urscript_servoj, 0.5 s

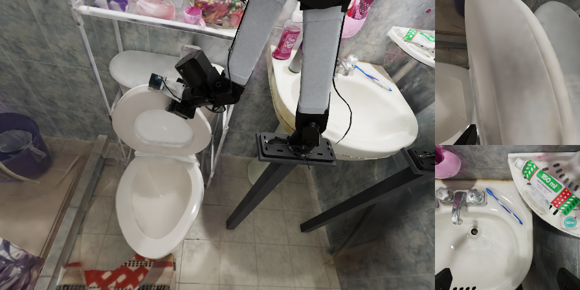R joints 15 77 99 -84 8 14, 276 -181 314, 47 -1 -88, -2 -100 0, 95. L joints 69 114 30 40 12 -25, 170 576 -38, 44 58 -68, 89 -17 43, 56. Camera -314 519 449, 56 -14 -81, -1 -99 17
servoj([0.2655, 1.3490, 1.7280, -1.4710, 0.1349, 0.2431]) # right
rq_move(0) # right
servoj([1.2040, 1.9934, 0.5175, 0.7022, 0.2078, -0.4352]) # left
rq_move(103) # left

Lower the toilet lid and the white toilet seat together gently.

servoj([1.6801, 2.2615, 0.4591, 0.9377, 0.5659, -0.2609]) # left
rq_move(131) # left
